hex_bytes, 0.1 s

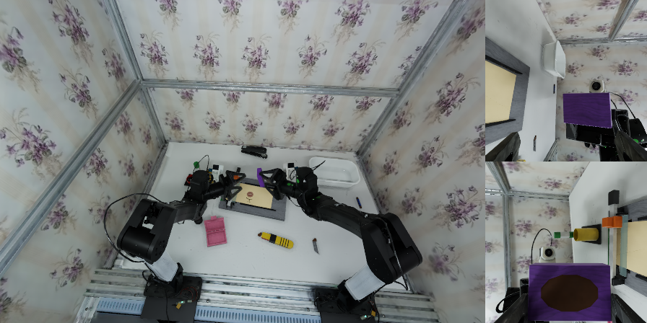R 97 692 495, -79 28 54, 28 96 -8, 70. L 2 711 495, 89 15 44, 15 -99 3, 87. Camera 889, 1 76 65, 100 -1 0

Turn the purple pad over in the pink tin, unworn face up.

8307FB7F683280882D4EA7FE7FC8317D580C7D0122
